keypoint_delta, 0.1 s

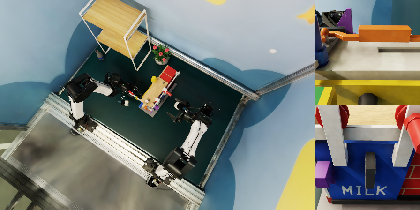R 95 832 166, -76 34 55, 58 -1 81, 91. L -100 896 251, 86 0 -51, 1 100 0, 17. Camera 1007, 1 98 21, 100 -1 0

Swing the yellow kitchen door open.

R500500500497500497503501504 L480500518505497510506506510
